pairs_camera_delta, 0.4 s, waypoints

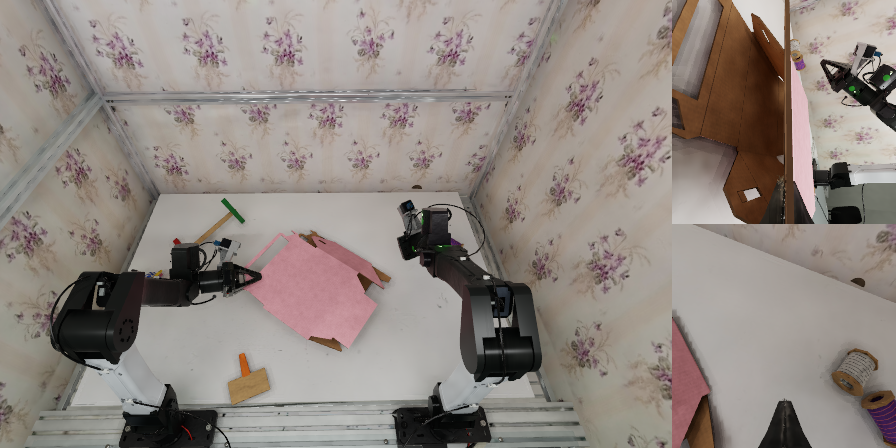R 202 35 959, -16 -16 97, 93 -36 10, 0. L -211 142 902, 93 -4 36, 31 -44 -84, 3. Camera 885, 1 -65 -76

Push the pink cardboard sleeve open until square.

R: position x=-38 y=+23 z=+34 rotation rx=-22.6 ry=-17.6 rz=-16.1 | L: position x=-2 y=+5 z=-4 rotation rx=-1.5 ry=+2.0 rz=+0.2 grip=-3
